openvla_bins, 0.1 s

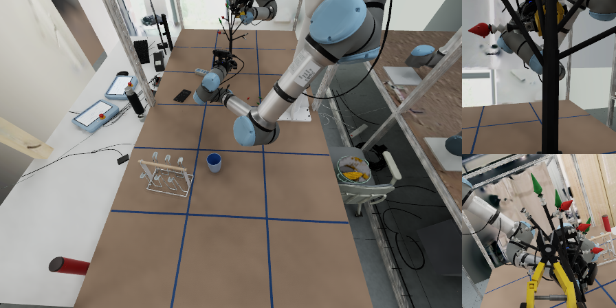R 54 -776 1109, -8 95 -31, -91 6 41, 50. L -6 -539 1143, 30 -68 67, 95 24 -17, 16. Camera 1006, 0 -57 -82

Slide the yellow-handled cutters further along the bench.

125 131 131 123 142 113 145 128 128 128 128 128 128 0
